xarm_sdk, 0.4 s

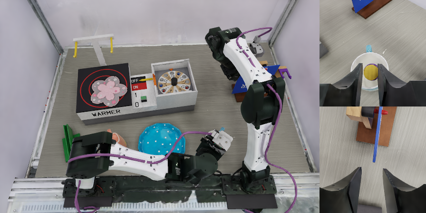R 405 -287 175, 19 -64 -74, -97 -26 -3, 31. L 119 -176 172, 77 -62 -18, -64 -77 -9, 22. Camera -193 7 938, 51 2 -86, -1 -100 -3
right.set_servo_cartesian([405.3, -286.8, 174.9, -177.6, -42.2, -76.7])
right.set_gripper_position(304)
left.set_servo_cartesian([118.6, -175.7, 172.5, -153.5, -78.3, -65.7])
left.set_gripper_position(209)

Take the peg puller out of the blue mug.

right.set_servo_cartesian([405.3, -286.8, 175.0, -177.5, -42.2, -76.8])
right.set_gripper_position(309)
left.set_servo_cartesian([119.1, -169.8, 262.4, -154.7, -78.8, -64.5])
left.set_gripper_position(0)
